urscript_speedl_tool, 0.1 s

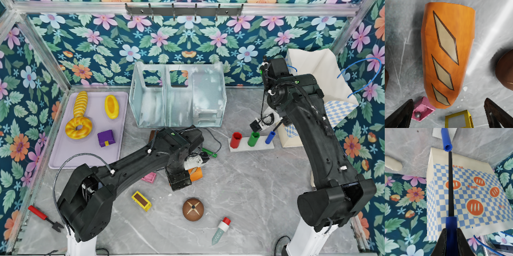R 314 586 430, 51 77 37, -44 -14 89, 15. L -47 779 285, -2 100 0, 38 1 -92, 87. Camera 853, 1 85 53, 100 -1 0

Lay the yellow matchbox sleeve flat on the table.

speedl(in_tool([0.000, 0.000, 0.000, 0.00, 0.00, 0.00]), a=5) # right
rq_move(255) # right
speedl(in_tool([-0.161, 0.007, 0.008, -0.05, -0.03, -0.45]), a=5) # left
rq_move(12) # left
